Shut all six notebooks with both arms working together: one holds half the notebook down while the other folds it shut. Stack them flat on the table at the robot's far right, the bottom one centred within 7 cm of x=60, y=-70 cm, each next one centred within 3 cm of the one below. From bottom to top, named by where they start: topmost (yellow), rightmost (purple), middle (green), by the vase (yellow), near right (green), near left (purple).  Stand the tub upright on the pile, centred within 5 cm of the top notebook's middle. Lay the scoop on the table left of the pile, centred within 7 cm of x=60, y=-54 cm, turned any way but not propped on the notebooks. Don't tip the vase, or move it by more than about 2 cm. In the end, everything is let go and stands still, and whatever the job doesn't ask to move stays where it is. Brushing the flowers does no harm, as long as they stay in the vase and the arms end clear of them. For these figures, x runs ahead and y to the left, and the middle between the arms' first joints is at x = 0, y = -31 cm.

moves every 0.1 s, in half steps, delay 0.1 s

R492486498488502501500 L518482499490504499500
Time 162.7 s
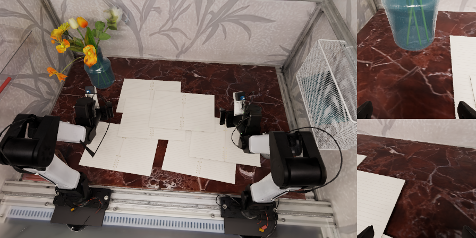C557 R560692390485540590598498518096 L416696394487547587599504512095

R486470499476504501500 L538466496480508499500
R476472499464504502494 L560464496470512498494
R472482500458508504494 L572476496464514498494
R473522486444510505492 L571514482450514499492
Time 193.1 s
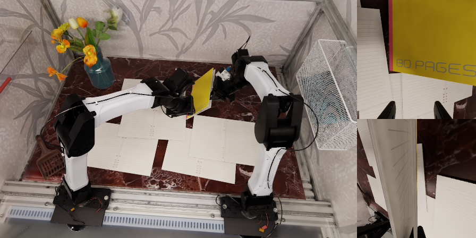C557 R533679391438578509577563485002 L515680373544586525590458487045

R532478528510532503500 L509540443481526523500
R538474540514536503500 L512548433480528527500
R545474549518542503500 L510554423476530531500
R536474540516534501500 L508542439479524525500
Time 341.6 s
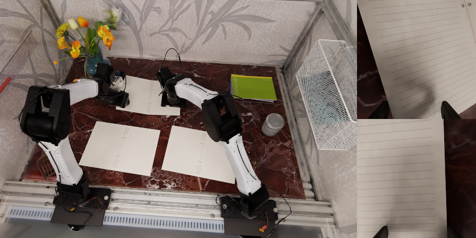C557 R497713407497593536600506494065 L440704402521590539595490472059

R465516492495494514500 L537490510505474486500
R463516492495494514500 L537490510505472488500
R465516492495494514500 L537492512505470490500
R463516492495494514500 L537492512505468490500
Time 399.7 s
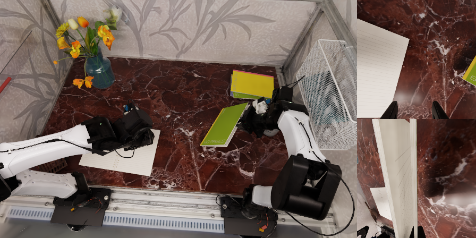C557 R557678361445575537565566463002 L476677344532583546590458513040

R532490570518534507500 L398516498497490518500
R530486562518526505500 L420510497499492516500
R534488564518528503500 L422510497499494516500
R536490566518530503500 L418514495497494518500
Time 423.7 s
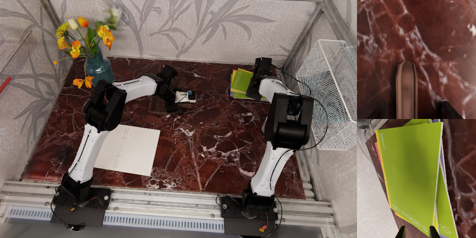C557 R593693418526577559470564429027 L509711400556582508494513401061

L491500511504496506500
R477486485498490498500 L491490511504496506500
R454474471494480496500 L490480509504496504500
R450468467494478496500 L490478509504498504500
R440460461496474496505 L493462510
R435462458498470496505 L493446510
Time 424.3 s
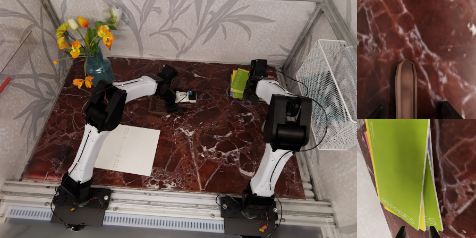C557 R587693415523579557476561424028 L509711399555583507494513401061

R429476452494468496500 L497434512506498500500
R423484448492464496500 L501420516510498497500
R421486451492464496500 L503408518510498495500
R425486450494464496500 L503398520512498493500
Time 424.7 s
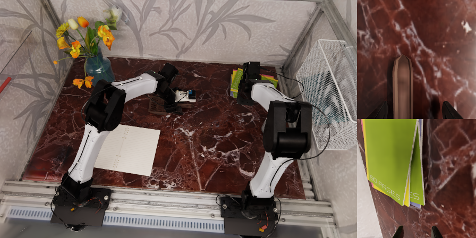C557 R576692408517581556490558419031 L508709398552586505494509401061

R425486450494464496506 L480398507510490495500
R425486450494464496506 L453406491504482498500
R427486450494466496500 L437410482502478500500
R427488452494466498500 L429422478500472502500
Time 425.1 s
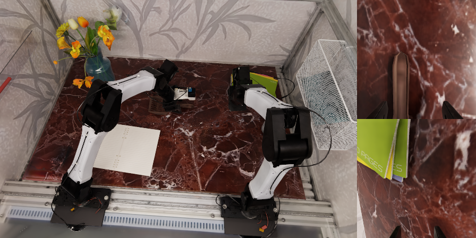C557 R564693400510584553507553415037 L505704395549587504496507400061

R431488450494468498500 L421438483500468502500
R431490450492468498500 L411454479498466504500
R450488461494476498500 L434458494502472502500
R450488461494474498506 L436456496504472500500
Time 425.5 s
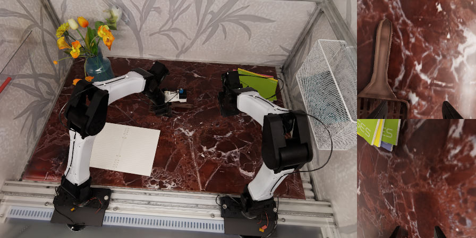C557 R553694393503586550523548415037 L494701388544590503508500400061

R447490457494474498506 L434456494504470500500
R435492450492470498500 L419460481500468502500
R448490461496476500500 L438454496506472500500
R450490461494476500500 L438458496506472502500
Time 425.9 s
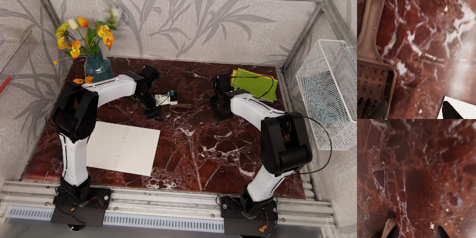C557 R544695387499588547535544417042 L483701382539592503520495402061

R449490457494476500500 L433464488502472502500
R435490450492470498500 L418470477498468504500
R448488459494476500500 L433466488502474502500
R451490459494476500506 L433466486502472504500
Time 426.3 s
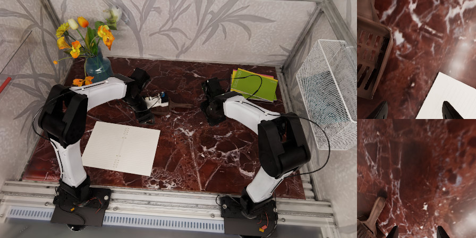C557 R535696381495590543547540421042 L474701377535594503532491406061

R449490457492476500506 L431470482502472504500
R437490452492472498500 L416476471498468506500
R448488461494476500500 L433474482500474504500
R448488463494478500500 L435474484500474506500
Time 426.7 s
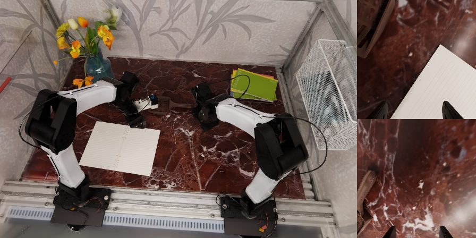C557 R526697375492592538558535427048 L463701372530595502544488411061

R446488465492476500500 L431476478500474506500
R434490460490472501500 L416480467496470508500
R444490469492478500500 L430478476500474506500
R448496467490478499506 L433480478500474506500
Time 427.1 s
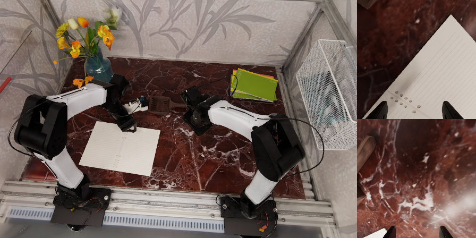C557 R518697369489594534568532434048 L453701367526597500555486418061

R446500461490476499506 L428484474498474508500
R433500456488472499500 L416486465496470508500
R446498465490478499500 L432484474498476508500
R448496465490478499500 L434484472498476508500
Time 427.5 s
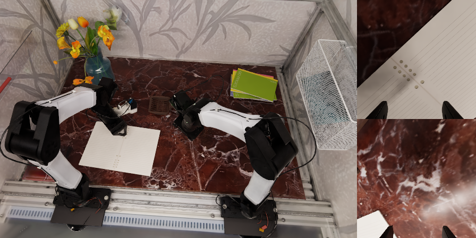C557 R509698363487595528577527442053 L443701362522598498566484426061

R446496463488476499500 L430486470496476508500
R435498454488472497500 L413488459495470510500
R448498463488478499500 L432488468499476510500
R450500461488478497506 L434488466497478510500
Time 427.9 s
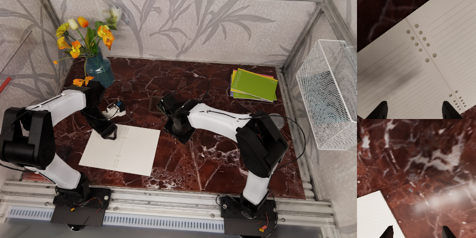C557 R499699357486596523584524451053 L433701357518598495575483436061

R450500459488476497506 L430490464497478510500
R437500454486472497500 L415492457493472512500
R450498459488476497500 L432490464497480510500
R450500459488476497500 L436498464497482510500
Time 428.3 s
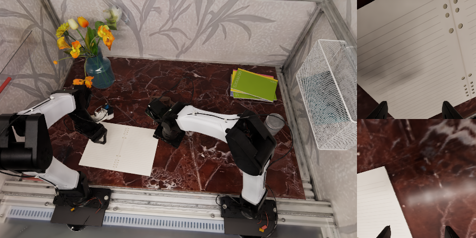C557 R491700352486597518590520462059 L423702352515599491584483448061

R449500457486476497500 L434504464497484510500
R441502453486474495500 L430510460495482510500
R453500459488478497500 L442504469499486510500
R466504464488482497505 L465498482502494508500
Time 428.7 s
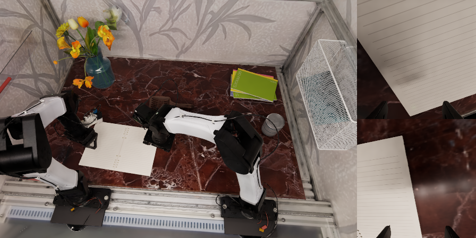C557 R481701346486598512595517473059 L413704346513598487590483459061

R474504469488486497505 L482492493504500506500
R472506474490486497500 L488490499506502506500
R474504473490488497500 L490490499506502504500
R481502475490490499500 L490490499506500504500
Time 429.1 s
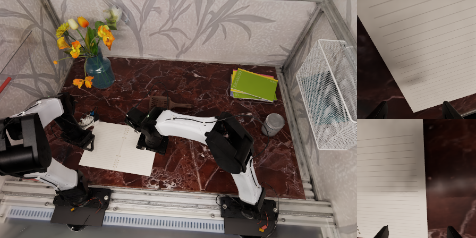C557 R477703342487599508597514480064 L411705345511598486591484461061

R483500481492492498500 L490490501506500504500
R485500483492492498500 L492490500506500504500
R483500483492492498500 L494494498
R485502481492492498500 L498498498
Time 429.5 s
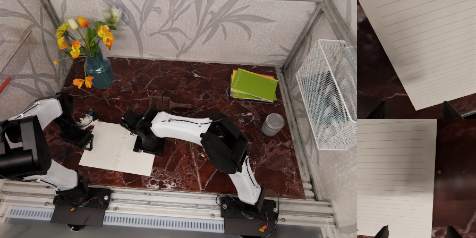C557 R474704340488599506598513484064 L410704345510599489591486460061

R489500483492494498500
R493498486494496500500
R495496490494498500500
R496494492
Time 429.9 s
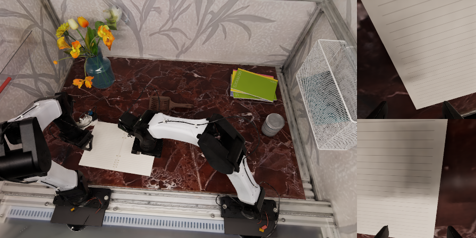C557 R473705339488599504598512487064 L410704345509599489591487460061

R496494492
R498494492
R498496494
R500498494
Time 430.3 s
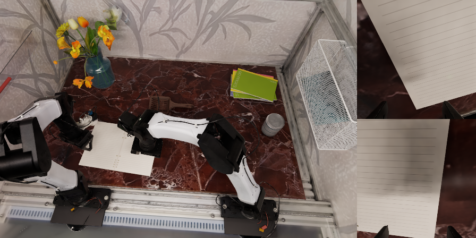C557 R472704338488599503598512487064 L410704345509599489591487460061

hold
hold
hold
hold
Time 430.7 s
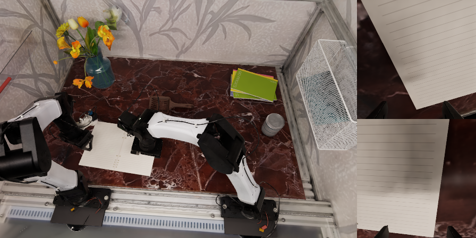C557 R472704338488599502598512487064 L410704345509599489591487460061

hold
R502508504 L506506500500500498500
R504516506 L512514497500500496500
R507524510 L516520499502500494500
R511530511 L518522503504500492500
R512538507 L517524509506498494500
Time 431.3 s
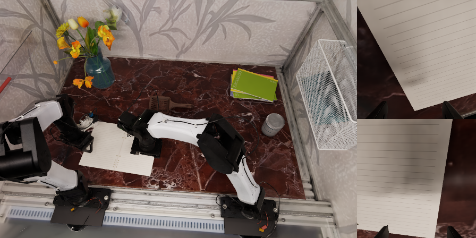C557 R472705338488599502598513487064 L410706343510599488591486460061

R510538505 L513526511504498494500
R508532508 L511522511504498496500
R506528506 L507522512
R506526506 L505520512504498496500
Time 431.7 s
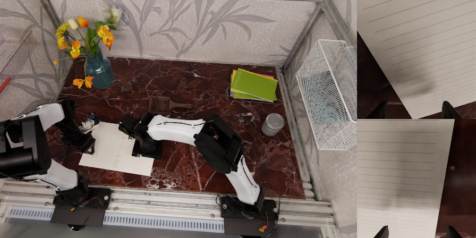C557 R472709338488599502599512488064 L411709343511599488590485460061

R506526504 L505520510
R506528504 L505518510
R508528504 L505518510
R508528504 L505516510
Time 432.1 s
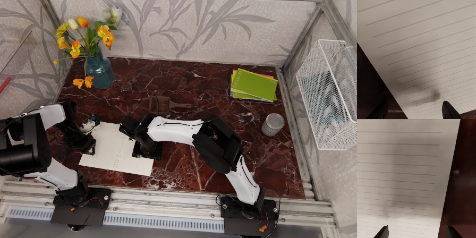C557 R472711338488599502599512488064 L411711343511599488590485460061

R508522504 L506512508
R508518504 L506512508
R508514504 L506512508
R508512504 L506512506
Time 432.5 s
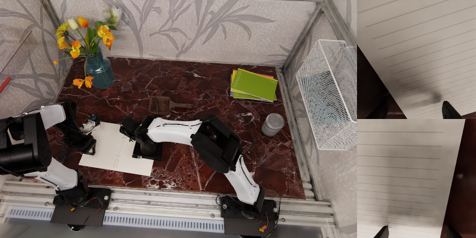C557 R472713338488599502599512488064 L411712343511599488590485460061

R510512503 L506512506
R510512503 L506512506
R510512501 L506512506
R510512499 L506512506
R512512499 L506510506
R512512501 L506512506
R512512499 L506512506
R512512501 L506512506
R512512499 L506512506
R502512502 L516508507504500498500
R494512504 L524508507
R486510507 L526506506504500502500
R484510507 L527506508
R482510507 L526504504504498494500
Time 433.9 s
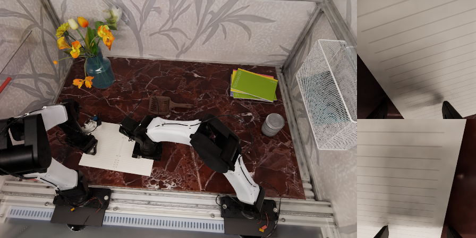C557 R472713338489599501599511488064 L412712344508599489590488459061

R481510509 L526504500501496490500
R477510509 L528504498501498486500
R479514509 L532504496499500484500
R480518507 L534504494499500482500
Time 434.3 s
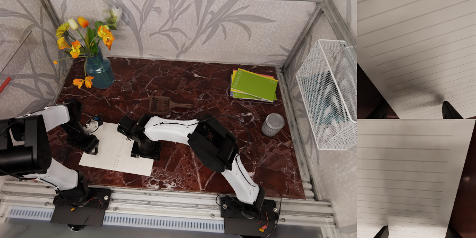C557 R471713338490599501599510488064 L413712344508599490591489459061

R480516507 L534504494499500484500
R480516507 L534504494499500484500
R482516507 L532504494499500484500
R482516507 L532504494499500484500
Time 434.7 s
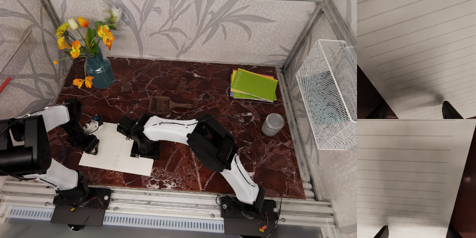C557 R471713339491600500599509488064 L413712344508599490591489460062

R480516507 L532504494499500484500
R482516507 L532504494497500484500
R482516507 L530504494497502484500
R482516507 L530504494497502484500
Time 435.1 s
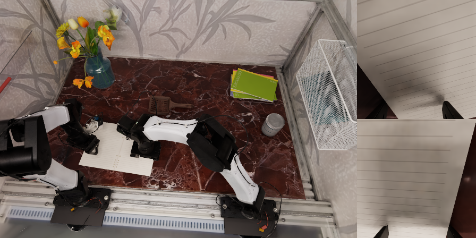C557 R471713339491600500599509487064 L413712344508599491591489460062

R482516507502502506500 L530504494497502484500
R482516507502502506500 L530504494497502484500
R482516507502502506500 L530504494497502484500
R482516507 L530504494497502484500
R482516507 L530504494497502484500
R478518505 L527500490497502482500
R474518506 L527496486497502482500
R474518506 L527488486497502482500
R474518506502500506500 L527480486497502482500
R474518506504500506500 L527468486495502482500
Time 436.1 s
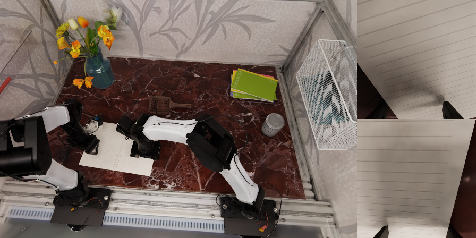C557 R471713339492600500599508487064 L414712344508599491591489460062

R474518506504500506500 L529460486495502482500
R474518506504500508500 L529460486495502482500
R474518506502500508500 L529462488495502482500
R474516506502500508500 L531464488495502482500
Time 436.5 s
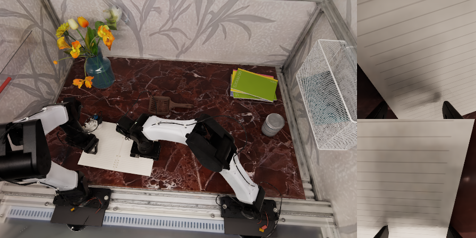C557 R471713339492600500599508487064 L414709344508599491591489460062

R474518506502500508500 L531464490495502482500
R474518506502500508500 L531468490495502482500
R474516506504500508500 L532468492495502482500
R474516506504500508500 L532468492495502482500
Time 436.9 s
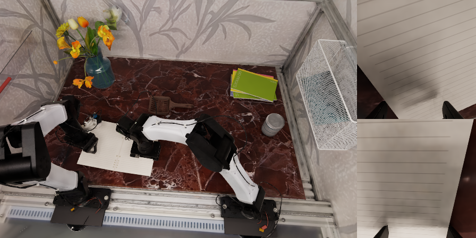C557 R471713339492600500599508487064 L414706343508599490591489460062

R474518506502500508500 L532472492497502482500
R474518506502500508500 L532476492497500482500
R474518506502500508500 L532480492497500482500
R474516506502500508500 L530482492497500484500
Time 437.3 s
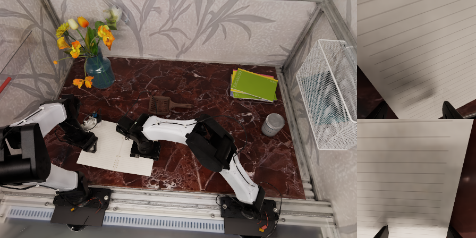C557 R471713339492600500599508487064 L414705343508599490591488460062

R474518506504500508500 L530482492497502484500
R474516506504500508500 L530482492497502484500
R474516506502500508500 L530486492497500484500
R474516506502500508500 L528490492497500484500
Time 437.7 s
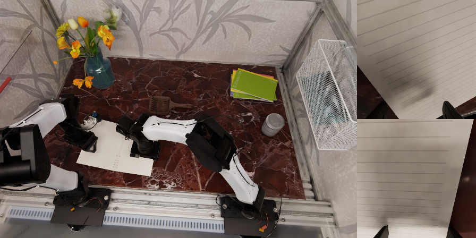C557 R471713339492600500599508487064 L414703343508599490591488460062

R474518506502500508500 L526496494497500484500
R474516506504500508500 L526496494497500484500
R474516506504500508500 L526498494497500484500
R474516506504500508500 L526498494497500484500
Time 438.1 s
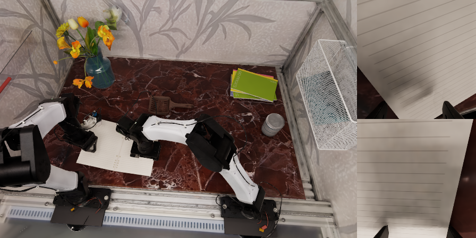C557 R471713339493600500599507487064 L415703343509599490591488459062

R472516506503500510500 L526498494497500484500
R472516506503500510500 L526498494497500484500
R472516506503500510500 L526498494497500484500
R474516506504500508500 L526498494497500484500
R474516506504500508500 L526498494497500484500
R472516506505500510500 L524500495497500484500
R472516506503500510500 L524500495497500484500
R472516506503500510500 L530498502509500479500
R472516506503500510500 L535496510518500473500
R472516506504500508500 L535496508526498470500
R472516506504500508500 L533500508528498468500
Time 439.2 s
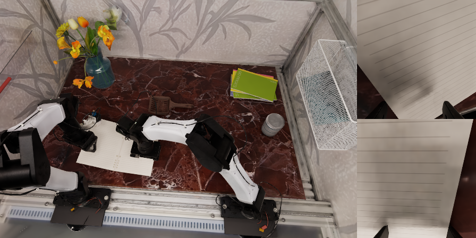C557 R471713339493600500599507487064 L415702343510599494591488460062

R472516506505500510500 L531504508528500468500
R472516506503500510500 L528506506526502470500
R472516506503500510500 L528506506526504470500
R472516506503500510500 L528504506528504472500
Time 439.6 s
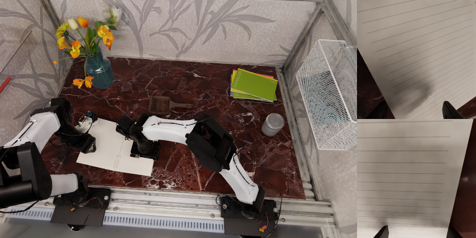C557 R471713339493600500599507487064 L415701343517598507591487461062

R472516506505500510500 L526502506528504472500
R472516506505500510500 L526502504529504474500
R472516506505500510500 L526502504529504474500
R472516506505500510500 L526502504529504474500
